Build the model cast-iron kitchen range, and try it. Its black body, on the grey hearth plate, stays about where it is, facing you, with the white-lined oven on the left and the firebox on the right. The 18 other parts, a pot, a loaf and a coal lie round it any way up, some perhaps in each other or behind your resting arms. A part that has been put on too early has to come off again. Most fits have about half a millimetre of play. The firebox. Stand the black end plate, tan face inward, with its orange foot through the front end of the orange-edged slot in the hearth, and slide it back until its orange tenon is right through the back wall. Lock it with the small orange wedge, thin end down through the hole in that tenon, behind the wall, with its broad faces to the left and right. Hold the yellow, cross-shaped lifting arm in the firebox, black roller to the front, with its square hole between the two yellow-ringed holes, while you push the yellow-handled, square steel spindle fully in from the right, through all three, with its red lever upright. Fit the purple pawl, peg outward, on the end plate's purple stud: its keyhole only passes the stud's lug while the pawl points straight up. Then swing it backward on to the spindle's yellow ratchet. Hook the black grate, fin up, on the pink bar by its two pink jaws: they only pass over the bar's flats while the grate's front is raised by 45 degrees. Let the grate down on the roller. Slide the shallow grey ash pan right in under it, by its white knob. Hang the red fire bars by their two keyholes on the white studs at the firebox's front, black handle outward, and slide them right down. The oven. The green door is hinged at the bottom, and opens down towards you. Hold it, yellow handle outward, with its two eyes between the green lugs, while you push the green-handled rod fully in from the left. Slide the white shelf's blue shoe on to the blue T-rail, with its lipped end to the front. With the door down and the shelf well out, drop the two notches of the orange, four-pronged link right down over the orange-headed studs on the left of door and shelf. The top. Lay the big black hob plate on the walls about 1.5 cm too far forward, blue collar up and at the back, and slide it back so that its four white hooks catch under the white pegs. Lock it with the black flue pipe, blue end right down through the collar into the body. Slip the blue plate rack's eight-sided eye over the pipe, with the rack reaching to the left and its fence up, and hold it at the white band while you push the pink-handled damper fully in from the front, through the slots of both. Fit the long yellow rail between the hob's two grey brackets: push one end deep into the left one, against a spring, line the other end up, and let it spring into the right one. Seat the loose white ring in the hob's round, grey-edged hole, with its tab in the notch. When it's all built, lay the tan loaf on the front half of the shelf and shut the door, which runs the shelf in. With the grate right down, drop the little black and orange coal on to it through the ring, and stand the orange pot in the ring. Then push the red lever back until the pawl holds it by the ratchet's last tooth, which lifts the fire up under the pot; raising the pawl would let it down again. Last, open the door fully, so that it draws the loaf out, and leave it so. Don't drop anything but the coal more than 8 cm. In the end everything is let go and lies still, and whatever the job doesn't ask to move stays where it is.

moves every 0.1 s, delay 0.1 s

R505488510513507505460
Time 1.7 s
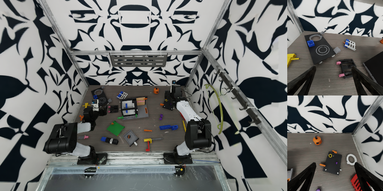C551 R565678400512556582599491492091 L410702380510536593599493492091

R509476520526514511460
R509503513525516512460
R508529503519515512479
R505554492510512510488
R502561487505510509500
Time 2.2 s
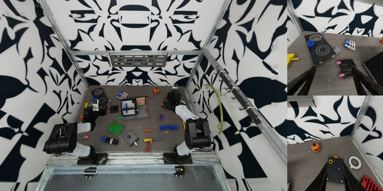C551 R568685401518544588598502479032 L410702380510536593599493492091

R502549488505508507500
R502538489505507505500
R505528493505506504500
R506524494504505503500
R506524495501505502500
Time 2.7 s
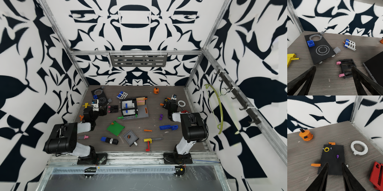C551 R569709393521549585596507472032 L410702380510536593599493492091

R507526495498504501500
R506517497498504500500
R505508498500503500500
R504500499501503500500
R504499500502503500500
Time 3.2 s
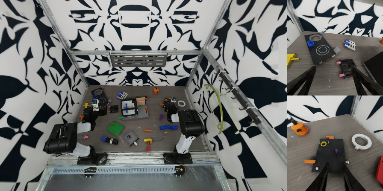C551 R569717392522551583595507471032 L410702380510536593599493492091

R504500499
R504500499
R503502498
R503502499
R502502499
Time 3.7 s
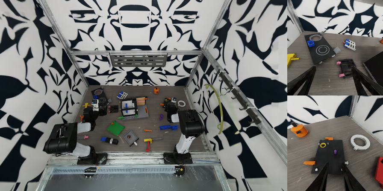C551 R570717392523550583595508469032 L410702380510536593599493492091

hold
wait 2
R501504509500499500500
R502507519501498500500
R502506519
R501502522502497500500
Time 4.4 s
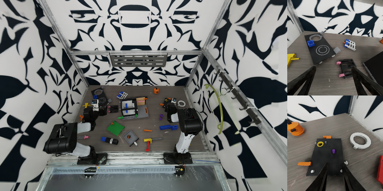C551 R571721392525552582594507467032 L410702380510536593599493492091

R500498522503497500500
R500500523503497500500
R499499518502497500500
R499499516501497500500
R499497515502497499500
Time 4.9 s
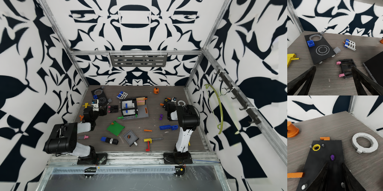C551 R573724397525552582594508466032 L410702380510536593599493492091

R500498516502497499500
R500500514501497499500
R499499515501497499500
R499499515501497499500
R498500512500497499500
